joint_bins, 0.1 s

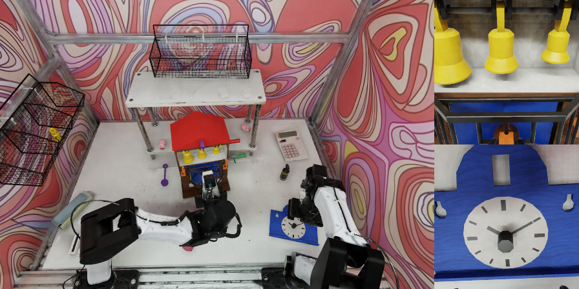R joints -15 70 45 -65 0 0, 170 -350 81, 1 1 -100, -27 -96 -1, 60. L joints -72 110 58 35 -81 -18, 282 -27 186, 98 17 -5, 17 -98 1, 9. Camera -123 -58 873, 63 -1 -78, -2 -100 -1

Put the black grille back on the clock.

128 128 128 128 128 128 179 129 128 127 131 129 131 0
